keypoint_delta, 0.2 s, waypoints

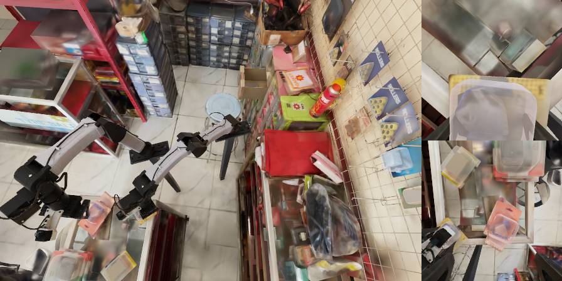R -491 778 59, -3 94 -33, -100 0 8, 92. L -313 1001 102, -26 93 -25, -62 3 79, 71. Camera 1313, 0 91 41, 100 0 0

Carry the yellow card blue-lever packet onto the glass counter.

R501500501498501499499500500 L499500501487501513517499483
